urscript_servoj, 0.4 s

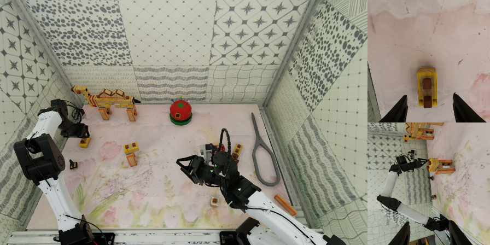R joints 37 50 31 2 -25 78, 219 -60 216, 44 85 -29, -8 -29 -95, 50. L joints 21 126 109 -59 8 24, 465 456 67, 26 -4 -96, -8 -100 2, 59. Camera -107 -68 869, 63 0 -77, -1 -100 0
servoj([0.6399, 0.8813, 0.5436, 0.0281, -0.4369, 1.3584]) # right
rq_move(117) # right
servoj([0.3587, 2.1986, 1.9039, -1.0220, 0.1379, 0.4201]) # left
rq_move(91) # left

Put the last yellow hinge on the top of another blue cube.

rq_move(116) # right
servoj([0.3574, 2.2093, 1.8974, -1.0105, 0.1160, 0.4106]) # left
rq_move(90) # left
